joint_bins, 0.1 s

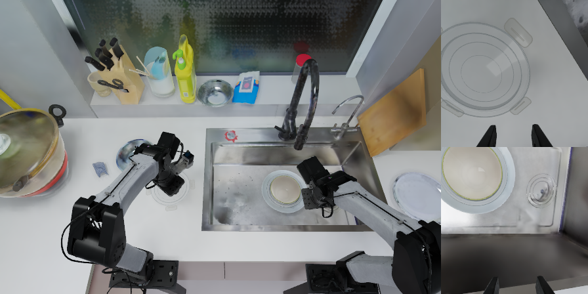R joints 25 78 46 -50 17 17, 236 -255 284, 24 -21 -95, 8 -97 24, 34. L joints -14 87 61 -60 2 24, 258 238 306, 5 -4 -100, -62 -78 0, 34. Camera -104 49 1167, 52 3 -85, 3 -100 -2

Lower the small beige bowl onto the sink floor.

136 140 127 137 131 132 93 123 134 124 135 127 131 92
